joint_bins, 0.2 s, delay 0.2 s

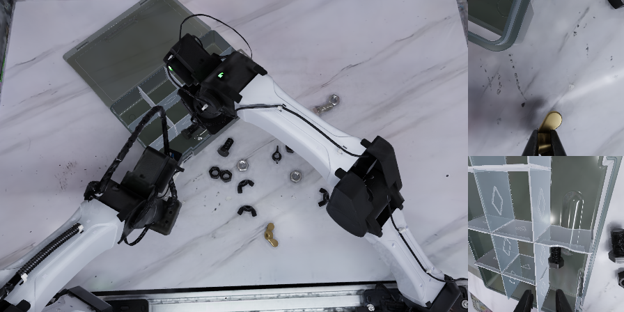R joints 47 139 133 -63 0 96, 382 96 108, 24 26 -93, -72 -59 -35, 22. L joints -32 77 37 -38 -1 -7, 204 181 38, 19 -9 -98, -42 -91 0, 13. Camera 12 40 901, 33 -1 -94, -4 -100 0

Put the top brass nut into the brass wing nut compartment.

114 103 84 129 128 128 132 150 177 190 102 131 178 0
